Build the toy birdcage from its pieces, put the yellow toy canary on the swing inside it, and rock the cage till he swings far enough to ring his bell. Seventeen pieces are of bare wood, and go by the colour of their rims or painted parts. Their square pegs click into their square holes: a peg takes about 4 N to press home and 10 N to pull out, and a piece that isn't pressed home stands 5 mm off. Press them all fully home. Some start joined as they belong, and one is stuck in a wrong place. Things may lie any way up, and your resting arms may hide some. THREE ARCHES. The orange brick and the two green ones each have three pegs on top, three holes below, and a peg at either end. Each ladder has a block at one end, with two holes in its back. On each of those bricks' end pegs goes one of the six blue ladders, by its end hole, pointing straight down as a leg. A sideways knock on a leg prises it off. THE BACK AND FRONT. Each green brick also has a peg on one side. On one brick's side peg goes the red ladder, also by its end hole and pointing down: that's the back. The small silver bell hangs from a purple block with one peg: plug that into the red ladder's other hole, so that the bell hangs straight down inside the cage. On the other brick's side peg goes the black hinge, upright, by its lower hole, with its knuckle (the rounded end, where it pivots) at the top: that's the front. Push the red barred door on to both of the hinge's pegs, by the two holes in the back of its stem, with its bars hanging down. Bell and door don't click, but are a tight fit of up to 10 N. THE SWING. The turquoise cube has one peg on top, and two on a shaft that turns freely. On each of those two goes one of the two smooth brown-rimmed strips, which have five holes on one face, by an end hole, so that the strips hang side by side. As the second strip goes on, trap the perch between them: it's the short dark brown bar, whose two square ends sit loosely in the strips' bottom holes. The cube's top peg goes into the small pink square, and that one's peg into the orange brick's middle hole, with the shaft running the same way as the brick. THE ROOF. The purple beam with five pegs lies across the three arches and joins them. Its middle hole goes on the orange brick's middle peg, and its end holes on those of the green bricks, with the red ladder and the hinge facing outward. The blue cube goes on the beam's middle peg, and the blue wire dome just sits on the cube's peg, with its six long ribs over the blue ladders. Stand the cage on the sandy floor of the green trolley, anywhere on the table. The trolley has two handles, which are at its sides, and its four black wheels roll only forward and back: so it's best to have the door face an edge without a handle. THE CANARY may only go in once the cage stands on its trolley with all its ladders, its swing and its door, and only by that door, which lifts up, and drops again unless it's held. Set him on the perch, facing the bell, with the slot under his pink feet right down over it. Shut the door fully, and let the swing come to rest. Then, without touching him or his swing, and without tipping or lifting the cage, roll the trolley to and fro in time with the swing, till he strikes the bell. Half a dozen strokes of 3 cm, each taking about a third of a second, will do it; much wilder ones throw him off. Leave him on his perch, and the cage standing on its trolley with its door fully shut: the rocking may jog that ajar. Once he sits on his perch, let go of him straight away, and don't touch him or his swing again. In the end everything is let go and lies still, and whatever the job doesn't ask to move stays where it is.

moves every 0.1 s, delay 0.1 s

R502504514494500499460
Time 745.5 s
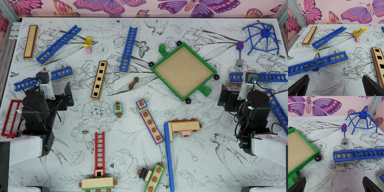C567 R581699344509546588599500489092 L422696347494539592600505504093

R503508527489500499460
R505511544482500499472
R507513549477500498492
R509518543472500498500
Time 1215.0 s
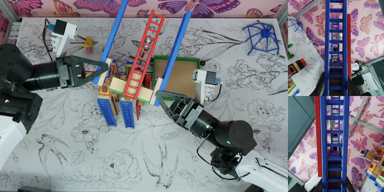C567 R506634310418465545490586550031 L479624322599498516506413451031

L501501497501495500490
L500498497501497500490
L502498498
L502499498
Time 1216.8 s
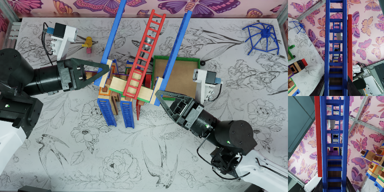C567 R506633310418465545490586550031 L480625321598498520508413452031

hold
L502500500
L504500500500501500490
L504500499
L504500499
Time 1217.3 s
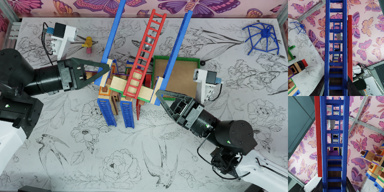C567 R507633310418465546491586550031 L480625322598498521509413452031

L503501499
L503500498
L503501498
L503500498
L502500498
L502500498
L502501498
L502501498
L502501499
L502501499
L502501499
L501501498
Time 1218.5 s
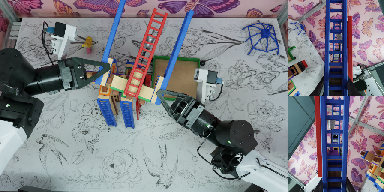C567 R507633310419465546491586550031 L480624322598498522509413451031

L501501498
L501501498
L504502498500503500490
L507501497500505500490
L507502497500505500490
R498501499 L506502496499504500490
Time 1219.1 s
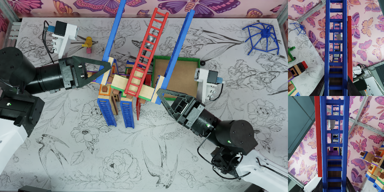C567 R507633311419465547491586550031 L481624323598498521509413451031

R498501498 L505502494499504500490
R497501498 L505503494499504500490
R497501498 L505503494499504500490
R497502498 L505503494498504500490
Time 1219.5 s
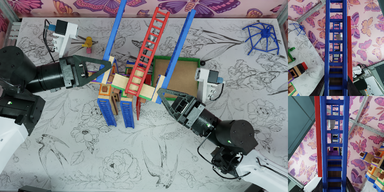C567 R507633311419464547491586550031 L481624323598497521508414450031

R497502498 L504503493498503501490
R497502498 L504503493498503501490
R497502498 L504503493498504501490
R497502498 L504504493497503500490
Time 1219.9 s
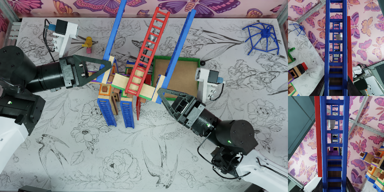C567 R508633311419464547491586550031 L481624323598497521509414449031

R497502498 L504503493497503500490
R497502498 L504504493497503500490
R497502498 L504504493497504500490
R497502498 L504504494497503500490
R497502498 L503503494497503500490
R497502498 L501503494497503500490
R497502498 L500503495497503500490
R497502498 L499502495497503500490
R497502498 L497502495497504500490
R497502498 L495501496497504500490
R497502498 L494501497497503500490
R498502498 L492500499
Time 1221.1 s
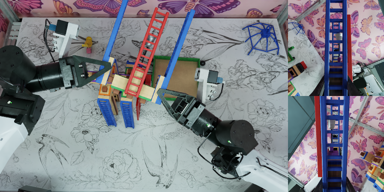C567 R507633311419464546491586550031 L481624322598498518507414450031

R498502499 L493500500
R499502500 L494499501
R499502501 L494499503
L494499503
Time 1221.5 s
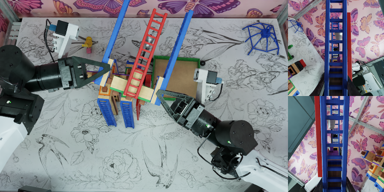C567 R507633310418464545490586550031 L480624321599498516506414450031

L494499503
L494499503
L495499503
L495499505499497500490
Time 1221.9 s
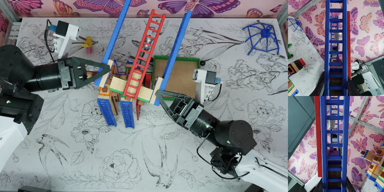C567 R506633310418465545490586550031 L480624321599498514505413451031

R502500501 L496498505500497500490
R502500501 L497498505501497500490
R502500501 L497498504501497500490
R502500501 L498498504
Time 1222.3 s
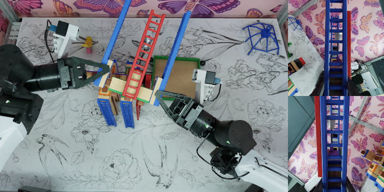C567 R506633310418465545490586550031 L480624321599498514506413452031

R502499501 L498499503
R502499501 L499499502
R502498500
R501498500
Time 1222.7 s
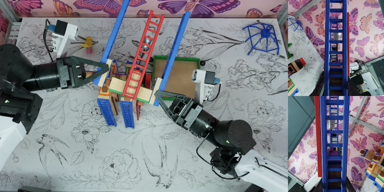C567 R506634310418466545491587549031 L480624321599498515506413452031

R501498499
R501498499
R501498499
R501498499
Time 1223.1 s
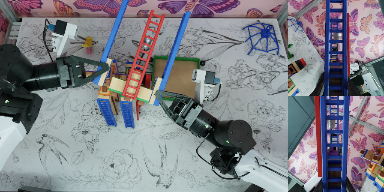C567 R506634310418466545491587549031 L479624321599498516506413451031

hold
hold
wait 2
L500501500500498500490
L501502500500496500490
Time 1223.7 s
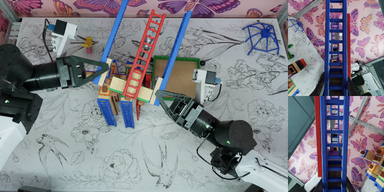C567 R506633310418465545491586549031 L479624322599498516506413451031

L501502499500496500490
L501503498
L501505498
L501507499
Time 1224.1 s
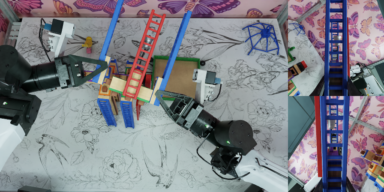C567 R506633310418465545491586549031 L479623322598498520508414450031

L501508499
L502508498
L502507498
L502504498
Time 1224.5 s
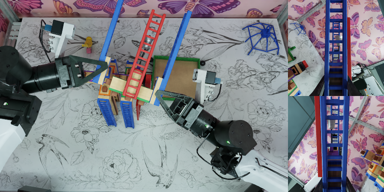C567 R506633310418465545491586549031 L479624322598498521509413451031

L501501498
hold
hold
hold
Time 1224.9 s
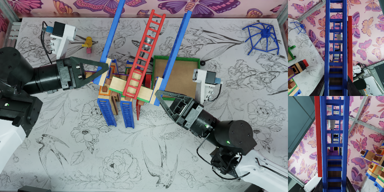C567 R506633310418465545491586550031 L479625322598498521509413451031

hold
hold
L502500499
L503500498500501499490
L503500498
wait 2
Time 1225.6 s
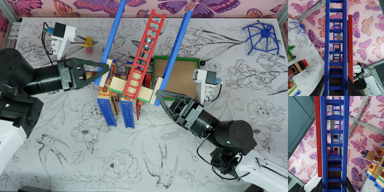C567 R506633310418465545491586550031 L480625322598498520509413451031

hold
hold
L503500499
L505500499
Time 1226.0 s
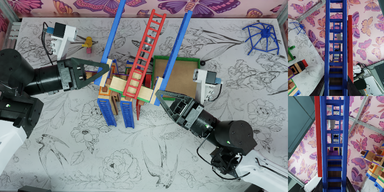C567 R506633310418465545491586550031 L480625322598498521508413451031

L504501499
L503502499
R499502500 L503502498
R499502500 L503502498
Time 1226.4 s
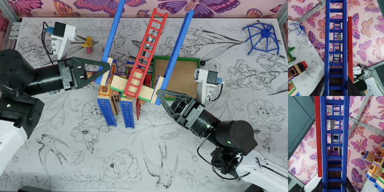C567 R507633310419464546491586550031 L480624322597497522509413451031

R499502500 L503502498
R499502500 L503502498
R499502500 L502502498
R499502500 L502502498
R499502500 L502502498
R499502501 L502502498
R499502501 L502502498
R499502501 L502502498
R499502501 L501502498
L501502498
R499502501 L501502498
L501502498
R499502501 L504502498500504501490
L507501497500505502490
L508501497500506502490
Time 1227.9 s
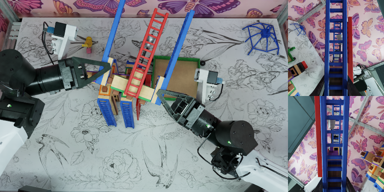C567 R507633310419464546491586550031 L480625322598497522509413451031

L507499496501505501490
R497499499 L506498495501505501490
R497499498 L505498494501505501490
R497499498 L505498494501505501490
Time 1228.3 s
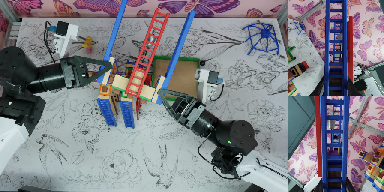C567 R508634311419465547491586550031 L481625323598498521509413452031

R497499498 L505498494501504501490
R497499498 L505498494501504501490
R497499498 L505498494501504501490
R497499498 L505497494501504500490
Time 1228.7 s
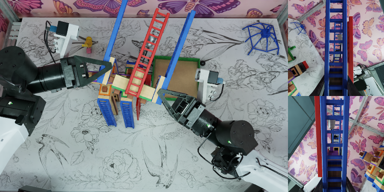C567 R508634311419465547491586550031 L481625323598499521509413452031

R497499498 L505497494502504500490
R497498498 L505497494502504500490
R497498498 L505497494502504500490
R497499498 L505497494501504500490
R497498498 L505497494502504500490
R497499498 L503497494502504500490
R497499498 L502496495502504500490
R497499498 L501496495502505500490
R497499498 L499496496502505500490
R497499498 L498495496502504500490
R497498499 L496494496501504500490
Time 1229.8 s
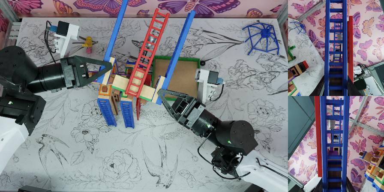C567 R508634311419465547491586550031 L481625323598499520509413452031

R497498498 L494493498502503500490
R497498499 L493493499502503500490
R497498499 L493493500
R498498500 L494492501
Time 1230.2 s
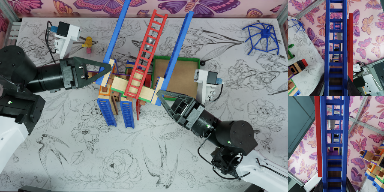C567 R507634310418465546491586550031 L481626322599499517507413452031

R499497501 L494491502
R499497501 L495491503
R500497501 L495491503
R500498501 L495492503
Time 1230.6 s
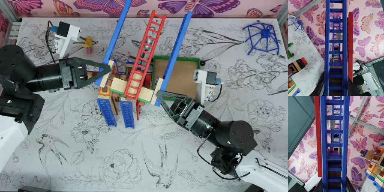C567 R507634310418465545491586550031 L480626321599499515506413452031

L496493504502497500490
L496496504501497500490
R501501502 L496497505501497500490
R501501502 L497498505501497500490
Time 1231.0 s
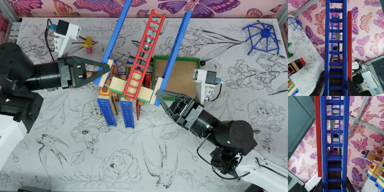C567 R506633310418465545490586550031 L480624321599499514506413451031

L498498504501497500490
L498498504501497500490
L498498503
L499498502
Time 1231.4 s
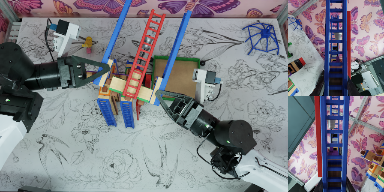C567 R506633310418465545491586550031 L480624321599499514506413451031

L499499502
hold
R501498499
R501498499
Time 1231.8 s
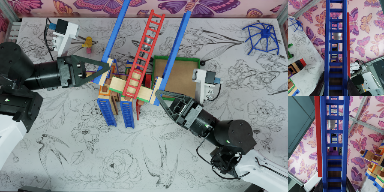C567 R506634310418466546491587549031 L480624322599499515506413451031

R501498499
R501498499
R501499499
R501498499 L499501499500497499490
R501499499 L498503500499495498490
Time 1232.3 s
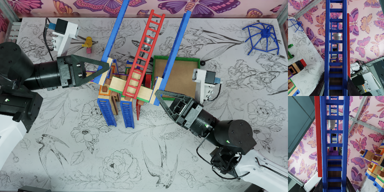C567 R506634310418466546491587549031 L480624322599499516507413451031

R500499498 L498504500498495498490
R501499498 L500506501497497499490
R501499499 L501506502497499499490
L501507501
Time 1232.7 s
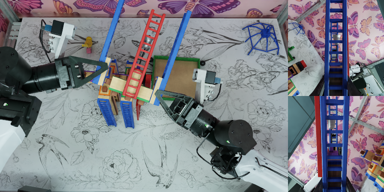C567 R506634310418465545491586549031 L479623322598497520508414450031

L501507501
L501507500
L501506500
L501504501
